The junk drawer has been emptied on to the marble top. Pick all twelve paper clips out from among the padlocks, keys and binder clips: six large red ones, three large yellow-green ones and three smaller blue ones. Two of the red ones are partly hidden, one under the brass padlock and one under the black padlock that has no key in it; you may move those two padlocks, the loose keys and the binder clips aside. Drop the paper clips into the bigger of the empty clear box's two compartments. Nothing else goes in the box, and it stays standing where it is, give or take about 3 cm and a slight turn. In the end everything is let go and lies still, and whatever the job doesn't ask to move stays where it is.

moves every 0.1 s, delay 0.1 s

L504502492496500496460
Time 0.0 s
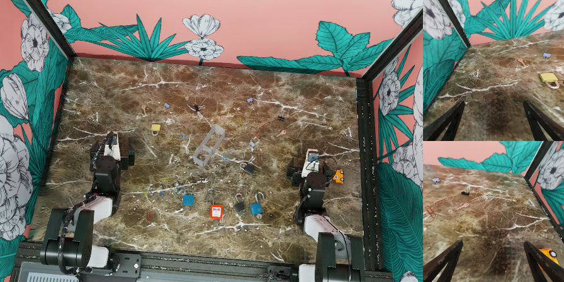C572 R584793326519552583598490485097 L417789341485544588597522506087

L508504484492499491460
L514512469485498485460
L519521456479497480475
L523523451477498479484
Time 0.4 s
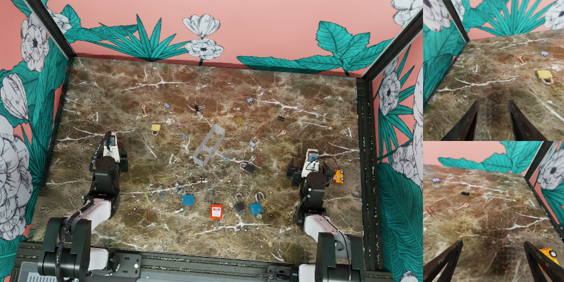C572 R584793326519552583598490485097 L420789334489554583599510506034

L524523450477497479500
L524512456480497480500
L525502462482497481500
L524501463481496482500
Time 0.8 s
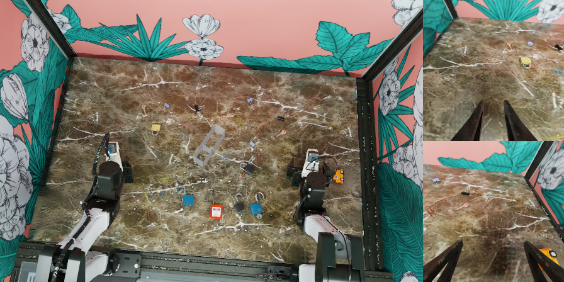C572 R584793326519552583598490485097 L428790323499567574599492508032

L524500463480495483500
L522505459477495485500
L521508456474494487500
L520511455470493490500
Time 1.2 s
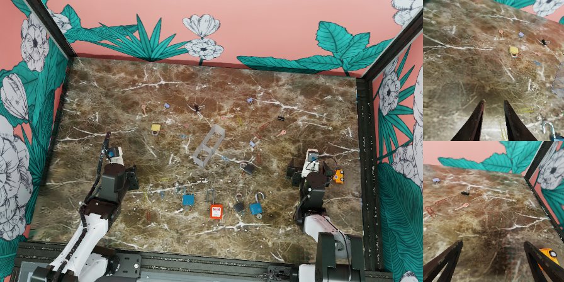C572 R584793326519552583598490485097 L435788315508579561597480513032

L519513455466493492500
L518513460466492495500
L517515464465493498500
L518512479471494500500
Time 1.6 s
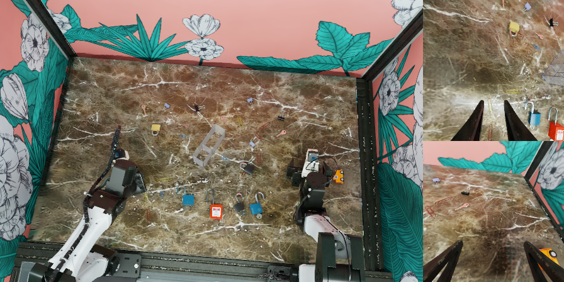C572 R584793326519552583598490485097 L443789308511592537595479524032

L518509492476495501500
L508521486478495504500
L498533474478496506500
L492530470482497505500
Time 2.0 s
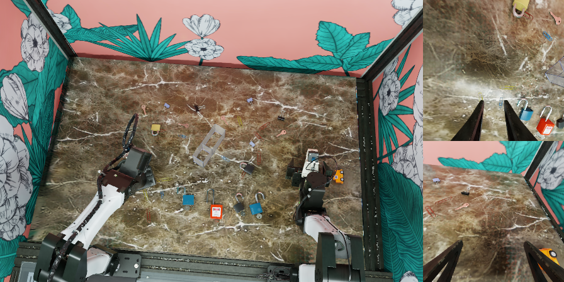C572 R584793326519552583598490485097 L447794309508597522594485530032

L492519474487498504500
L495509480492499502500
L496506483493499502500
L496506484493500502500
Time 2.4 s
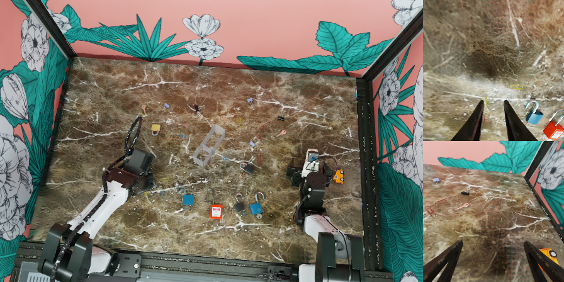C572 R584793326519552583598490485097 L446797306506598517594489532032

L496506484493500502500
L496506485494500502500
L497505489496500501500
L498503494
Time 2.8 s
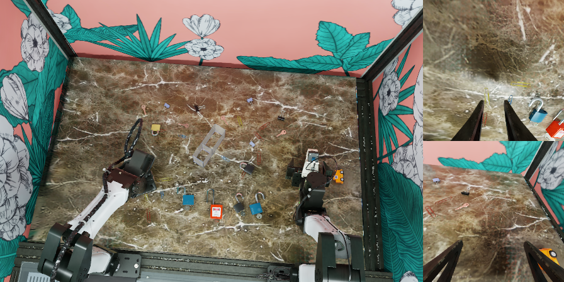C572 R584793326519552583598490485097 L445798303505599512594492532032

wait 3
L500499502
hold
L500504500499498500500
L500509499498496501500
L499516496495496502500
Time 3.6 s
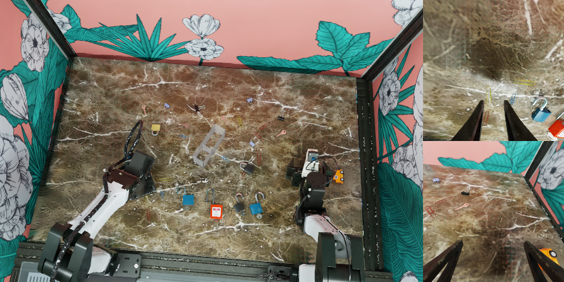C572 R584793326519552583598490485097 L445799302504599510594493534032

L498522493492497503500
L498521492492499503500
L498518493493499503500
L498514494495500503500
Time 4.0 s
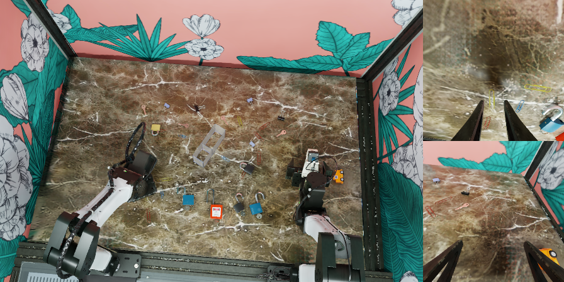C572 R584793326519552583598490485097 L444805300501600503593498536032

L498513495495500502500
L499509496497500502500
L499507497
L499507497
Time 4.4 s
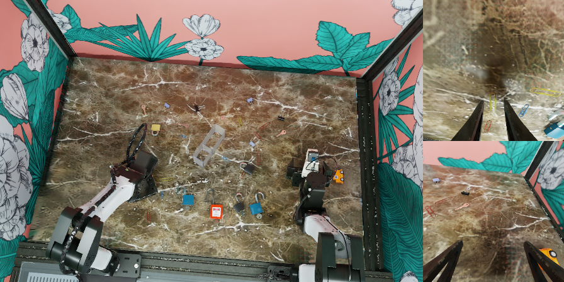C572 R584793326519552583598490485097 L444806299500600501593499536032

L499507497
L499507497
L499507497
L499507497
L499507497
L499507497
L499507497
L499507497
L499507497
L499507497
L499507497498500501475
L499507497498500501476
L500504497498500501489
L500504498
